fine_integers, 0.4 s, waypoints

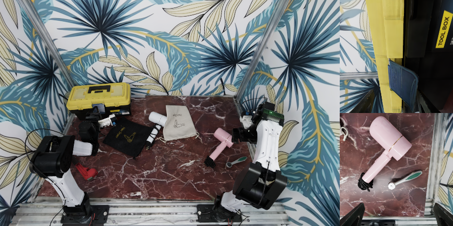R 274 -423 193, 19 0 -98, -2 -100 0, 91. L 479 331 151, 99 12 -4, -4 1 -100, 58. Camera -111 -58 886, 62 -2 -78, -1 -100 2
27352,-42339,19295,-31257,270,-3074,9060,47909,33064,15108,-12864,11510,-10899,5834

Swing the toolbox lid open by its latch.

27353,-42319,19291,-31263,267,-3088,9060,47545,32955,14927,-12851,11275,-10991,4507
